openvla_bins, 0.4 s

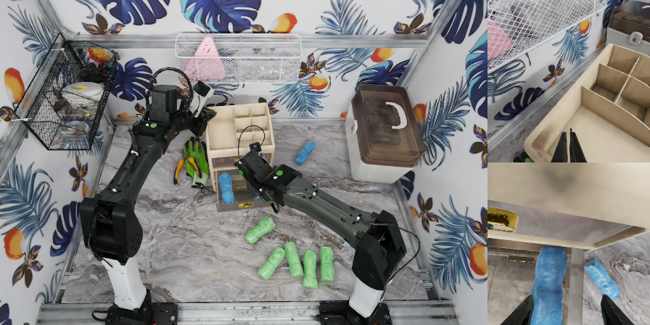R 64 49 891, 4 -9 100, 96 -27 -7, 63. L -99 -150 881, 63 -28 72, 69 63 -36, 5. Camera 944, 1 -56 -83

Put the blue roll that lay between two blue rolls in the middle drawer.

170 122 132 121 102 106 172 128 128 128 127 128 128 15
